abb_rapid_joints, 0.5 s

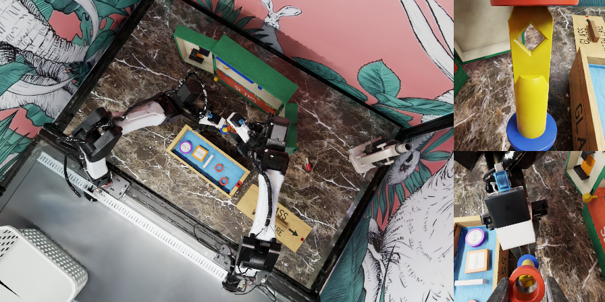R joints 21 108 93 -45 -48 -46, 378 -31 200, 6 80 -59, 99 -13 -8, 29. L joints -20 113 66 0 53 41, 375 16 100, 8 -90 -43, -100 -9 0, 14. Camera 203 -116 1229, 10 7 -99, 53 -85 0
T_ROB_R: MoveAbsJ [20.9,108.3,93.4,-45.3,-47.9,-46.5], vmax, fine, tool0;
T_ROB_R: g_MoveTo 29.0;
T_ROB_L: MoveAbsJ [-20.2,112.7,66.2,-0.1,53.3,41.4], vmax, fine, tool0;
T_ROB_L: g_MoveTo 14.5;

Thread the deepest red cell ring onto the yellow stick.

T_ROB_R: MoveAbsJ [22.3,109.1,88.7,-38.2,-47.1,-44.6], vmax, fine, tool0;
T_ROB_R: g_MoveTo 24.8;
T_ROB_L: MoveAbsJ [-20.2,112.7,66.2,-0.2,53.3,41.5], vmax, fine, tool0;
T_ROB_L: g_MoveTo 0.0;
